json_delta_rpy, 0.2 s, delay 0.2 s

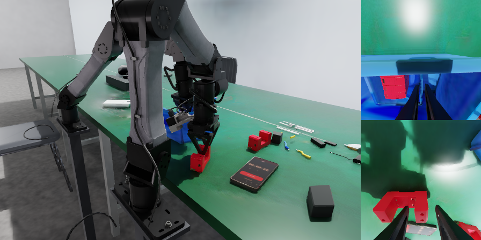R 241 -230 38, 2 -4 -100, 86 51 -1, 52. L 322 -61 67, 15 -4 -99, 2 -100 5, 13. Camera -200 -702 361, 56 75 -35, 80 -60 0

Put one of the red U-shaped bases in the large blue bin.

{"right": {"position": {"x": -0.8, "y": -0.6, "z": -0.1}, "rotation": {"roll": 0.1, "pitch": 0.1, "yaw": -0.5}, "grip": 0.00}, "left": {"position": {"x": -1.5, "y": 4.8, "z": 26.2}, "rotation": {"roll": -1.1, "pitch": -1.0, "yaw": -0.4}, "grip": 0.57}}
